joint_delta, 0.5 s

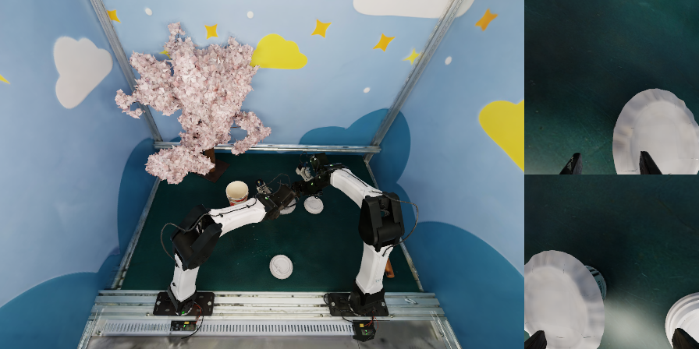R joints 19 114 89 -46 -21 1, 418 -131 100, 19 43 -88, 34 -87 -35, 91. L joints -49 111 81 -30 -30 -68, 363 4 108, 65 -1 -76, 34 -89 30, 40. Camera -120 60 895, 63 -2 -78, 0 -100 3

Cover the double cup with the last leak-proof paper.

R440349165834644402501 L448185074654399822501
